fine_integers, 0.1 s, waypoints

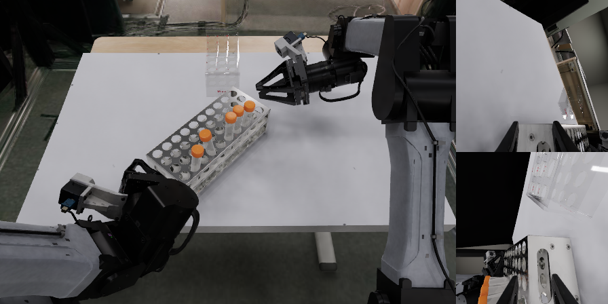R 447 -79 78, -4 96 -28, 28 -26 -92, 36. L 251 160 68, 90 28 -33, 42 -37 83, 37. Camera -61 3 570, 58 -1 -82, -1 -100 0
44697,-7908,7847,-18395,-2883,-1632,3573,25129,16044,6757,17511,14351,14873,3716

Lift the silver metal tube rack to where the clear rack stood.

44782,-8007,7862,-18446,-2974,-1702,3512,25355,16036,7521,17113,14515,15098,3594
